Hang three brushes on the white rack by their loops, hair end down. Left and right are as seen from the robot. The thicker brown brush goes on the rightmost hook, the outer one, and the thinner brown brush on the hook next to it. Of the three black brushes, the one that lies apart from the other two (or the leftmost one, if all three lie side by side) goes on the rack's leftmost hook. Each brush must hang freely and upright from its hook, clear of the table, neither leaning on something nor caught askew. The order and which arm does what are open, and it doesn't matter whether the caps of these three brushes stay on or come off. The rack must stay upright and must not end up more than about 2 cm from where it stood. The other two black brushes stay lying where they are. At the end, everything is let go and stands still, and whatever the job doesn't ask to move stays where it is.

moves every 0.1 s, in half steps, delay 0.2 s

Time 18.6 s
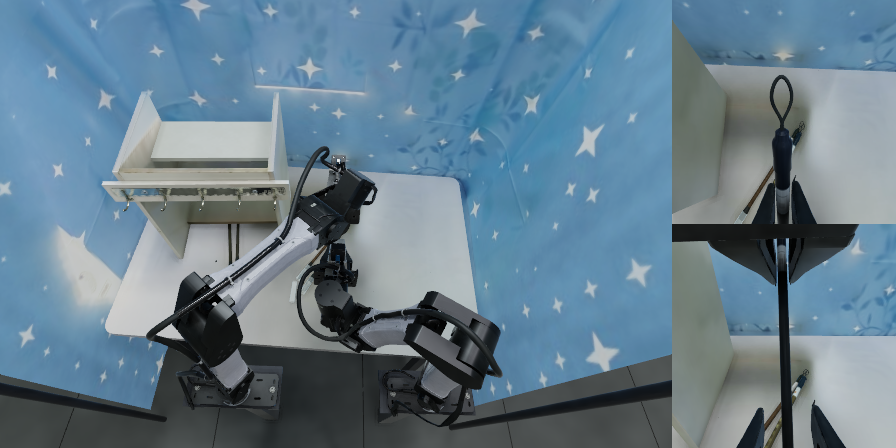C558 R502698356502509600600502498030 L503679377505565576600497496009

R521510450 L484478494515502510492
R524514466498506498500 L466464482522502518492
R518510484498506500500 L453450473530502525492
R515510495498506498500 L458454476526502525492
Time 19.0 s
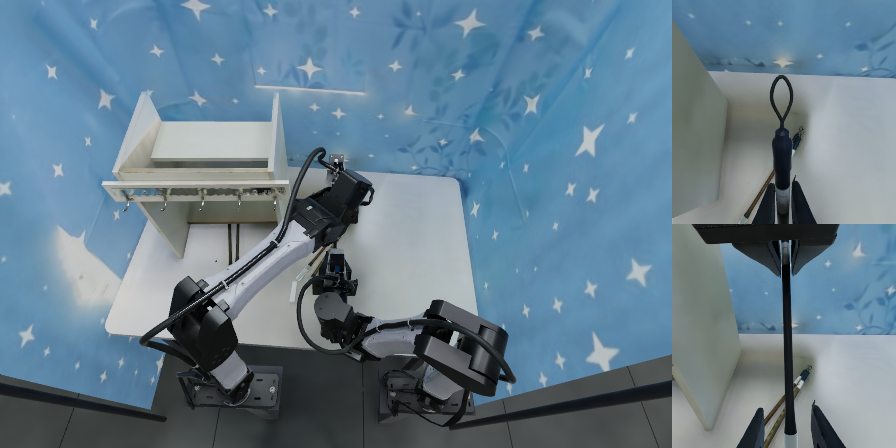C558 R502697349500508600600503500030 L501676376506560580600497495009

R510510497 L463450466522502524492
R510510499 L468454457518502522492
R508510499 L469450449518504520492
R506508499 L476462461514502516492
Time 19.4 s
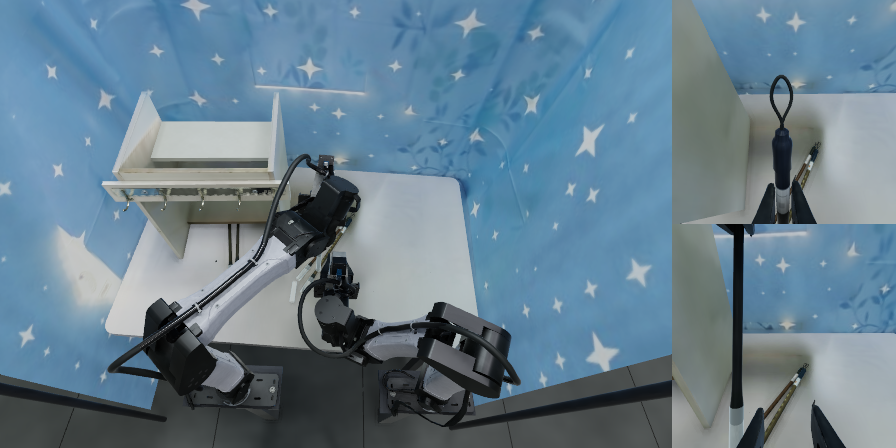C558 R503697348502508600600503498030 L494667371502548587600506494009

R505512509492502499500 L474468457511500513492
R504516519488504503500 L473478447509500513492
R499506528487504513500 L469476434511500511492
R491486527494502521500 L475480451509498509492
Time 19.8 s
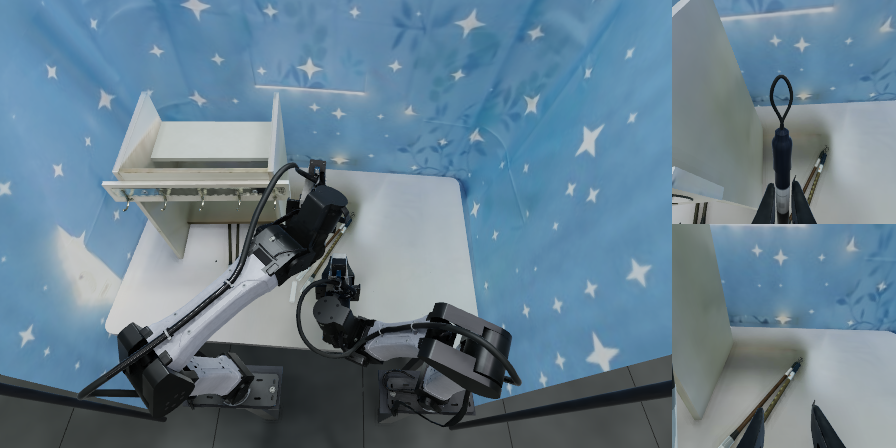C558 R505702348504514599600495497030 L489659364502541591599510494009

R486484537489504527500 L466488454507496509492
R487494545481504524500 L459500454505496509492
R486496555477506528500 L448500442507498509492
R482488542487504529500 L462496458507498507492
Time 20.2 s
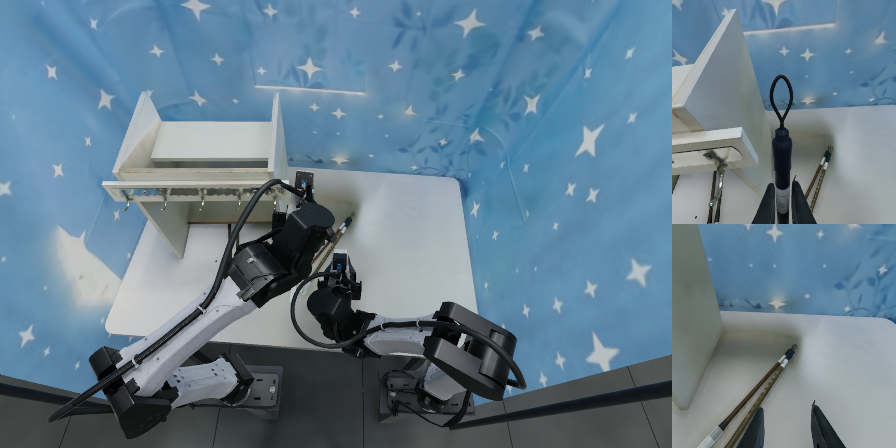C558 R506705351508524597600495493030 L483655355501536593599510495009

R480492542485504531491 L455502467507496507492
R483504545479504524491 L446516474505496509492
R485510553473508523495 L433516471505496507492
R480506542482504520500 L452506481506498505492
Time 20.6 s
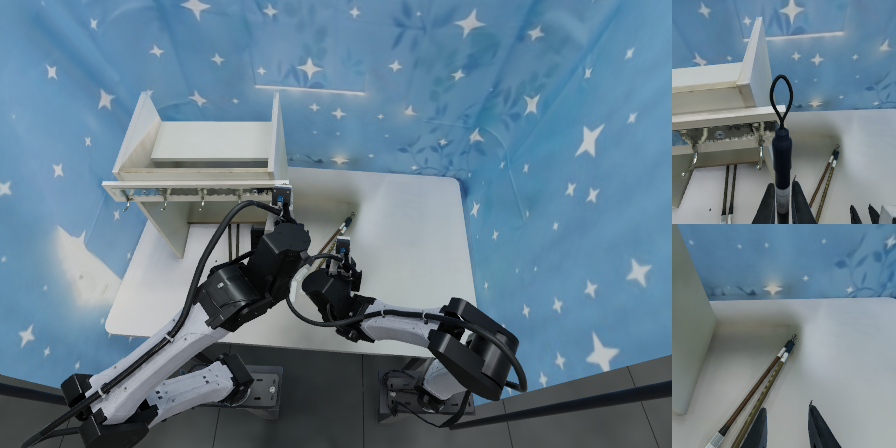C558 R507706356509536593599502489022 L474654347501530595599509496009

R480508540482504522500 L453510491506498505492
R484514543476506520500 L446522496503498506492
R485516551472508519500 L432532495503498508492
R482510542482504518500 L460522498501504506492
